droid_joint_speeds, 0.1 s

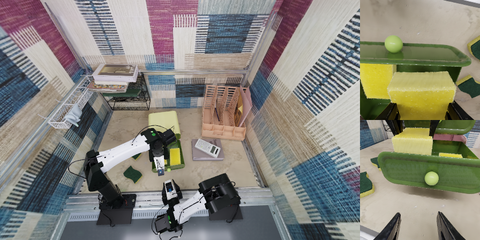R joints 109 106 54 -46 75 98, 66 6 102, 92 28 -27, 30 -96 1, 46. L joints -55 98 89 -80 -4 115, 189 54 163, 5 1 -100, -17 99 0, 55. Camera -123 -54 893, 63 -2 -77, -3 -100 0

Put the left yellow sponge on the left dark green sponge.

[0.00, 0.00, 0.00, 0.00, 0.00, 0.00, 0.50, 0.36, -0.53, -0.32, 0.08, 0.05, 0.04, 0.45]
